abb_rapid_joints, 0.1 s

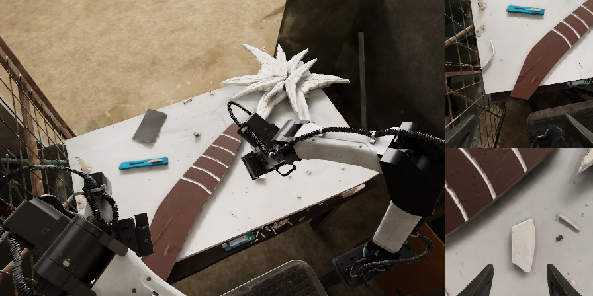R joints 29 103 66 -38 6 24, 338 -54 53, 29 3 -96, 8 -100 -1, 58. L joints 37 75 94 -91 18 44, 219 319 280, 40 -8 -91, -18 -98 0, 93. Camera 1 204 873, 45 -20 -87, -40 -92 0
T_ROB_R: MoveAbsJ [29.2,102.6,66.4,-38.1,6.2,24.0], vmax, fine, tool0;
T_ROB_R: g_MoveTo 58.1;
T_ROB_L: MoveAbsJ [36.8,75.4,93.6,-91.3,17.6,44.3], vmax, fine, tool0;
T_ROB_L: g_MoveTo 93.4;

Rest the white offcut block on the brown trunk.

T_ROB_R: MoveAbsJ [28.8,101.4,66.3,-37.8,8.4,23.9], vmax, fine, tool0;
T_ROB_R: g_MoveTo 59.2;
T_ROB_L: g_MoveTo 94.0;
